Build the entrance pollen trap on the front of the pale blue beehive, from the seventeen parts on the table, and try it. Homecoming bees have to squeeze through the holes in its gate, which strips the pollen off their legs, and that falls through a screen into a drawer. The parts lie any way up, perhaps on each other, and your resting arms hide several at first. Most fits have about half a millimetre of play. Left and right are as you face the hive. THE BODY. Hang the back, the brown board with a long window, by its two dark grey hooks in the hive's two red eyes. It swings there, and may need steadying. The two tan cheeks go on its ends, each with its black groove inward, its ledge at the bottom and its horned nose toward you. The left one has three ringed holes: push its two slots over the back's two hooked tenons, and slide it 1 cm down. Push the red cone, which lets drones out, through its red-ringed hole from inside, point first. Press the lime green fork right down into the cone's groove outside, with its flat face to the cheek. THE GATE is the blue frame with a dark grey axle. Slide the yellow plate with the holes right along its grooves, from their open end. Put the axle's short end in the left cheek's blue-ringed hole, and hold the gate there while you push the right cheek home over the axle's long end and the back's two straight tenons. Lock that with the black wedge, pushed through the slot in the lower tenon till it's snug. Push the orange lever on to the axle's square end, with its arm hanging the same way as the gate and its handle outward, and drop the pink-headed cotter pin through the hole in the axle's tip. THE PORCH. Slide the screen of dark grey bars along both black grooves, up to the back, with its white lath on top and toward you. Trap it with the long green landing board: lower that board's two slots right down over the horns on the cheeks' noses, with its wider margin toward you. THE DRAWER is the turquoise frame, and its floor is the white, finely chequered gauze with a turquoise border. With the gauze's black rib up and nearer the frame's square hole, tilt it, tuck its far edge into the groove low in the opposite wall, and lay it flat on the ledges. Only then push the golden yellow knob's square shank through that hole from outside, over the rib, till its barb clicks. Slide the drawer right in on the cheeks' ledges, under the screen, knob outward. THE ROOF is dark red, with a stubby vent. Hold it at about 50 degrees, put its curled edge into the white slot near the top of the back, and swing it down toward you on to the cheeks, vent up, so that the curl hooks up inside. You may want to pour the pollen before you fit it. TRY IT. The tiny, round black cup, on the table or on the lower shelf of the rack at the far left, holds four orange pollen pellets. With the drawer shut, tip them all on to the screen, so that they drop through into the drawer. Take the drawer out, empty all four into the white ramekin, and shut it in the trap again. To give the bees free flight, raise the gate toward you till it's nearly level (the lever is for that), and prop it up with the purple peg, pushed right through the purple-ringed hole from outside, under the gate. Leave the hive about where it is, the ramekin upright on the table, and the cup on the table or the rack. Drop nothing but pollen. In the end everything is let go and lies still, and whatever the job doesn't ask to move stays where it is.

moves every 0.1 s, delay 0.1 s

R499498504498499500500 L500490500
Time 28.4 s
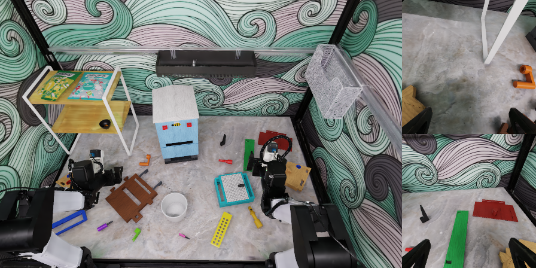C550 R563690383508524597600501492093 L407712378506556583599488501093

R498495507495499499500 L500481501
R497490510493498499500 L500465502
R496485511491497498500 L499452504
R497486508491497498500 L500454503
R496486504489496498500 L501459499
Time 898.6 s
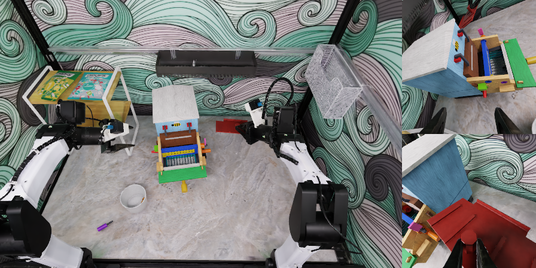C550 R535666396434543562575526561016 L443657375579547538514547413058

R482471476495499501490
R479466472496498501490
R480465469496498501490
R488473476496499501490
R488474474495499501490
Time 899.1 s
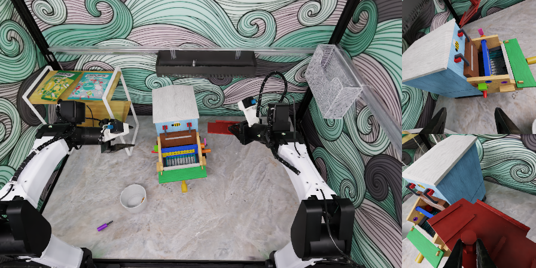C550 R526657386431545557572531563017 L443657375579547538514547413058

R488475471495499501490
R481476466493498501490
R475474464493497501490
R470478467492497500490
R468485470490498498490
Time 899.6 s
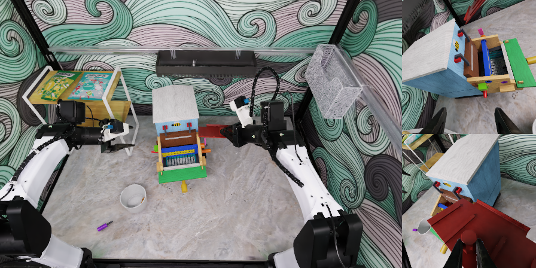C550 R516651376428548550568537564017 L443657375579547538514547413058

R479491479491500498490
R480494479491500497490
R478496479490501497490
R480496482491501497490
R473502487490499497490
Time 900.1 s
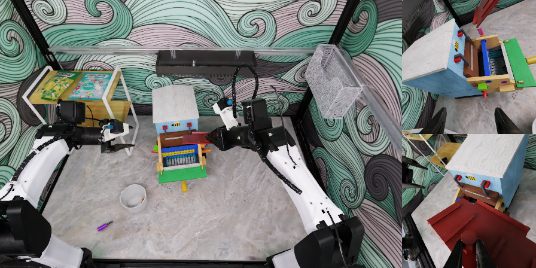C550 R503648366427554541566542563017 L443657375579547538514547413058

R472510497489500496490
R469519506488500496490
R469523510489500496490
R475521512491501497490
R480515512493501497490
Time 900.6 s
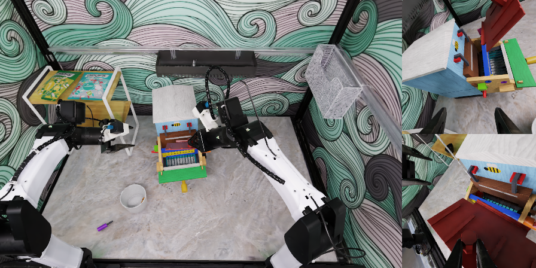C550 R490655367428562531566548559017 L443657375579547538514547413058

R485508509496501498490
R488505508497500499490
R490504506
R491504507498500499490
R492503506
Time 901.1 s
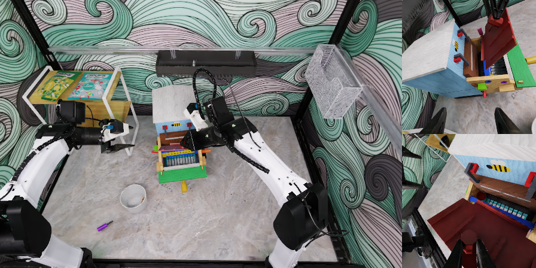C550 R485660370429565527566550556017 L443657375579547538514547413058

R494501508
R497499509
R497498511
R498498509
R500498509
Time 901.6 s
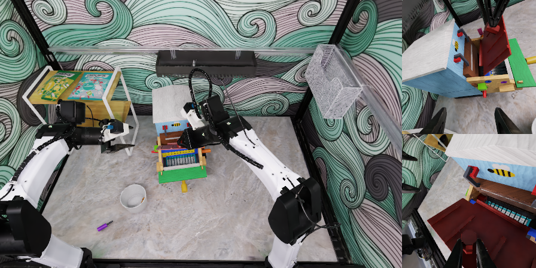C550 R483661372429565526566550556017 L443657375579547538514547413058

R501498509
R501497508
R501498505
R502499503
R502499503
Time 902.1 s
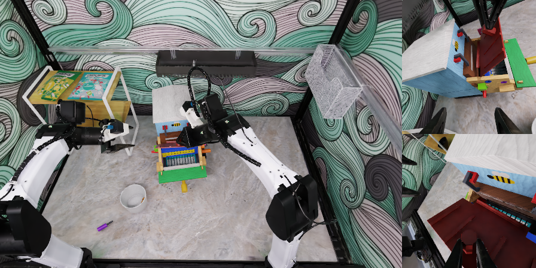C550 R482660373429565527566550556017 L443657375579547538514547413058

R502499503
R502499502
R501499502
R502500501
hold
R502501500
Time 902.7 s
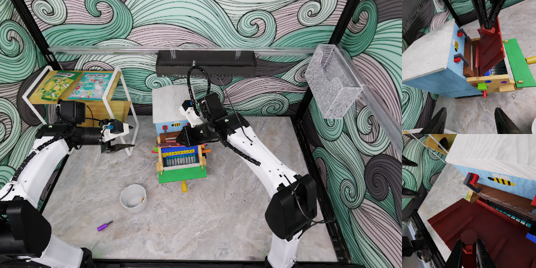C550 R482660374429565526566550556017 L443657375579547538514547413058

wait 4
R500500501
R500501502
R500502504501499500490
R499503505
R499503505502498500490
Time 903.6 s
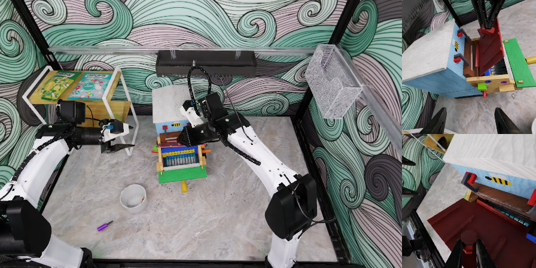C550 R483661374429566526567549556017 L443657375579547538514547413058

R498501504
R497498503502498502490
R497497502
R497497502
R496497502
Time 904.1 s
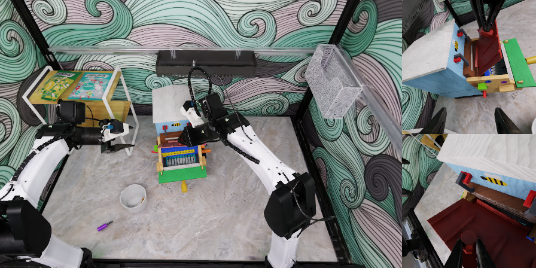C550 R483662375430566526567548557017 L443657375579547538514547413058

R496497501
R496497501
R497498500
R498499500
hold
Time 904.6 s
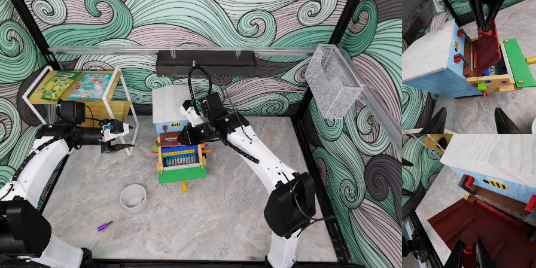C550 R482661376428564526565549558017 L443657375579547538514547413058

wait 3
R500501500
R500501501
R500501502
R500500503
R500498504
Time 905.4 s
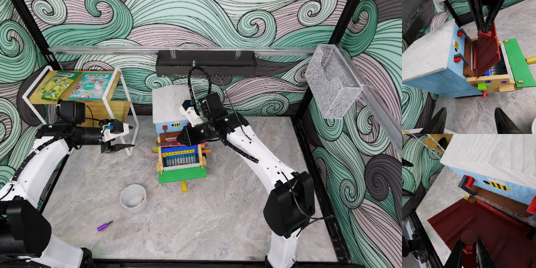C550 R482662376428565526565549558017 L443657375579547538514547413058

R500496504
R501496503
R501497502
R501498502
R501498502
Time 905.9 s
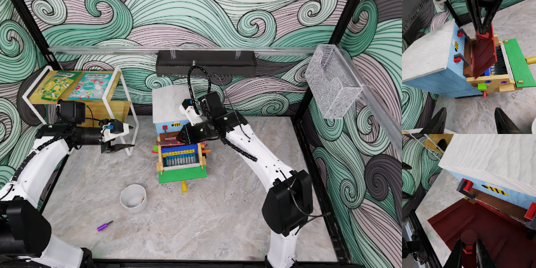C550 R481662377428564526565549559017 L443657375579547538514547413058

R501498502
R502499501
R502499501
R502499501
R502499500
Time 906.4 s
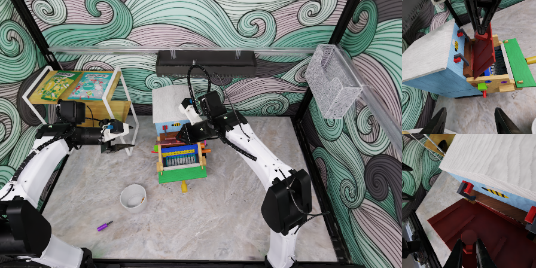C550 R481661378428564526564549559017 L443657375579547538514547413058

hold
hold
hold
hold
R501500500
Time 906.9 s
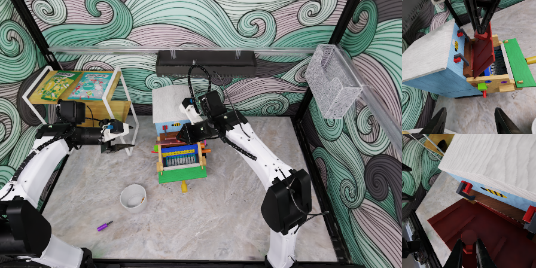C550 R482661378428564526565549558017 L443657375579547538514547413058

R500499501
hold
R500500502
R500502503
R500502503
R500502503
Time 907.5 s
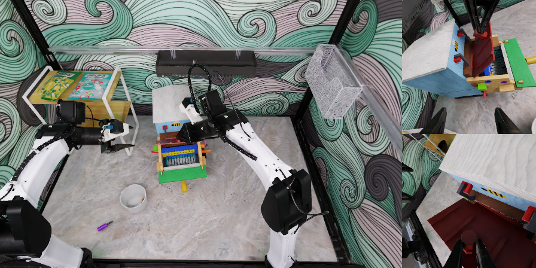C550 R482661378428564526565549558017 L443657375579547538514547413058

R500502502
R500502502
R499501502
R499501502
hold
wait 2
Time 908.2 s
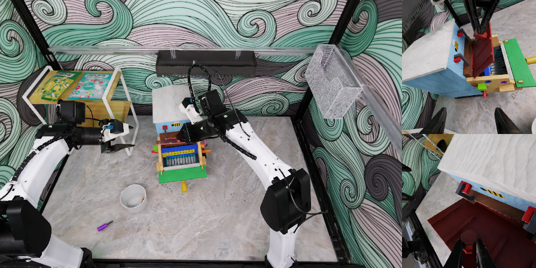C550 R482661378428565526565549558017 L443657375579547538514547413058

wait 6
R498500501
R496500500
R495500499
R494500499
R495500500
R496500500
R496500500
R496500500
R496500500
R496500500
R496500500
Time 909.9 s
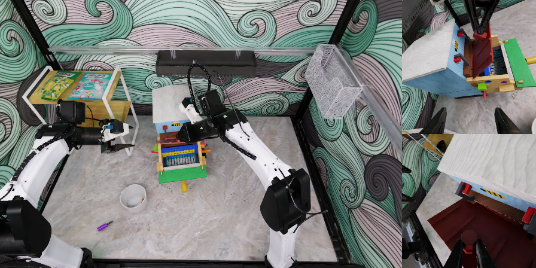C550 R481661378428565526565549557017 L443657375579547538514547413058

R497500500
R498500500
R498501500
hold
hold
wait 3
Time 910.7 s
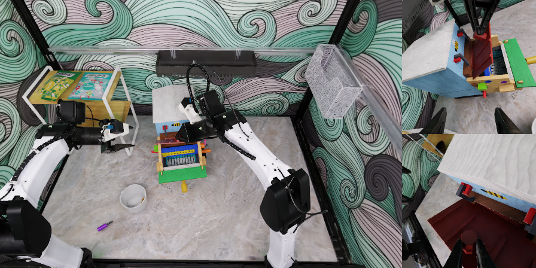C550 R481661378429565527566549557017 L443657375579547538514547413058

R500500499
R502500497499499499490
R502500498499498499490
R502500499499497500490
R502500500498497500490
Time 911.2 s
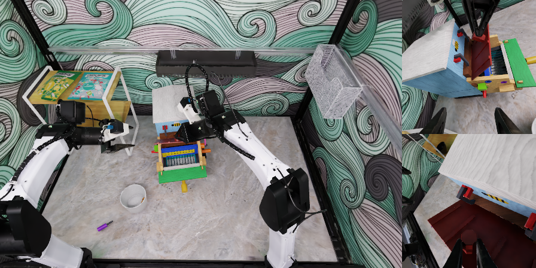C550 R480661379428564527565547560017 L443657375579547538514547413058

R502500501497496500490
R502500501497496500490
R502500502498496500490
R502500502498497500490
R503500503
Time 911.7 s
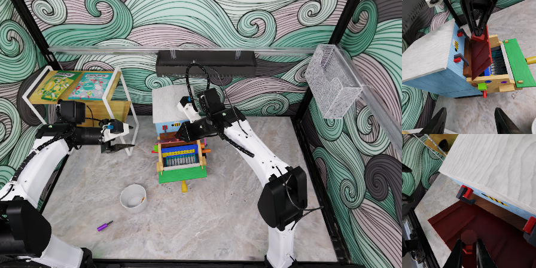C550 R481661380427564524563548562017 L443657375579547538514547413058

R503500504
R503500505
R504501506
R503501506
R502501505
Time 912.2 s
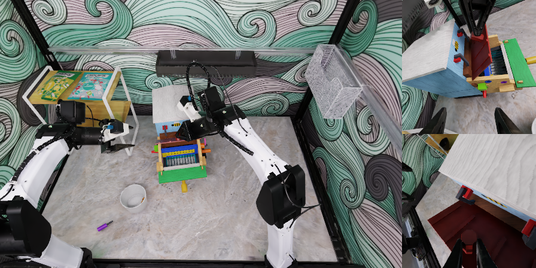C550 R481661380427565522561548562017 L443657375579547538514547413058

R502501504
R502501504
R502501504
R501501503
R501501503
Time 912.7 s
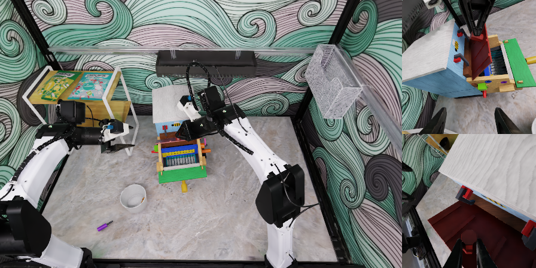C550 R481661380427565521561549562017 L443657375579547538514547413058

R501501503
R501501503
R501501503
R501501503
R501501503
R501501503
R501501502
R501501502
R501501502
R501501502
R501501502
R501501502499500500490
R501501502
R501502501502500500490
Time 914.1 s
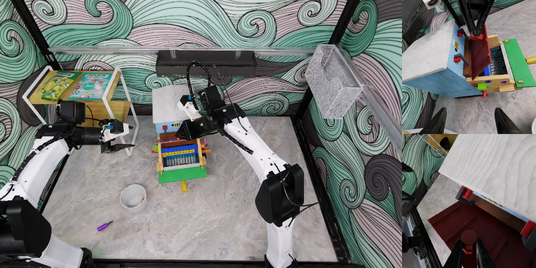C550 R481661381426565520561550562017 L443657375579547538514547413058

R501504499506501501490
R501505498509501501490
R501506497511501501490
R501506497511501500490
R501506497512501500490
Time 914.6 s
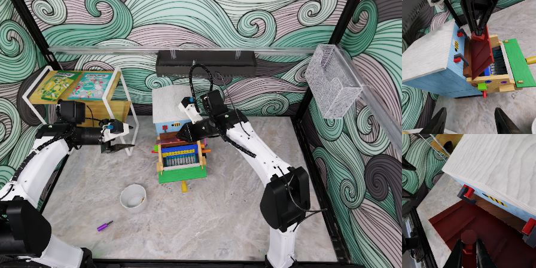C550 R481662380424559525558547566017 L443657375579547538514547413058

R502507497512502499490
R503507498512502499490
R503508499513503498490
R503508499513503498490
R502508499513503498490
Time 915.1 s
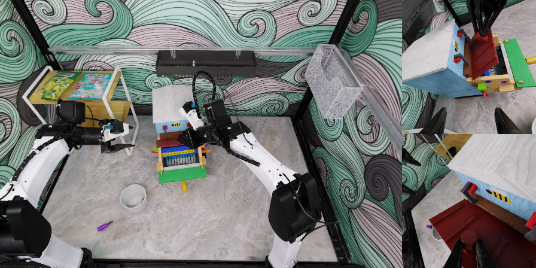C550 R481663378422553532557540572017 L443657375579547538514547413058

R503508499513503498490
R503508499513503498490
R502508499513503498490
R502508500513503499490
R502508500513504499490
